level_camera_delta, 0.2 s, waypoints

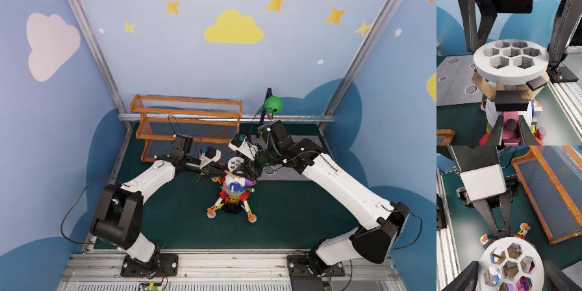R 85 592 406, -66 71 26, 38 1 92, 69. L 33 654 412, 97 24 -9, -9 -1 -100, 16. Camera 882, 2 77 64, 100 -2 0

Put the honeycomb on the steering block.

R499508501501500501487 L500500500500500500496
